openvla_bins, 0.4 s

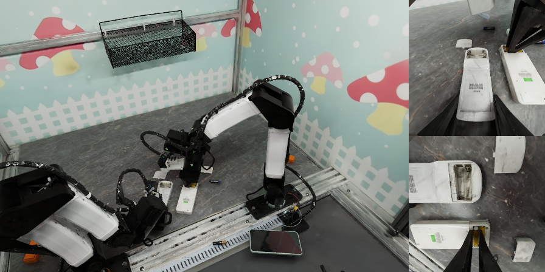R -60 172 954, -19 75 64, 17 -61 77, 9. L -160 246 887, 13 -8 99, 99 11 -12, 52. Camera 759, -1 -78 -63

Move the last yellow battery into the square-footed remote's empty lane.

127 128 128 129 128 126 0 128 128 128 128 128 128 33
